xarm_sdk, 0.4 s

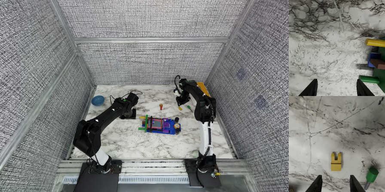R 462 -257 57, 0 1 -100, 44 -90 -1, 40. L 300 164 132, 25 1 -97, 0 -100 -1, 54. Camera -138 52 897, 64 0 -77, 0 -100 -1
right.set_servo_cartesian([461.7, -256.9, 57.5, -179.6, -0.3, 26.0])
right.set_gripper_position(360)
left.set_servo_cartesian([299.5, 164.3, 132.5, -179.2, -14.3, -0.1])
left.set_gripper_position(489)

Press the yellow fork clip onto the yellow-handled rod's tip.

right.set_servo_cartesian([464.4, -256.2, 19.2, -180.0, -1.1, 25.5])
right.set_gripper_position(351)
left.set_servo_cartesian([299.5, 164.2, 132.7, -179.2, -14.4, 0.0])
left.set_gripper_position(490)
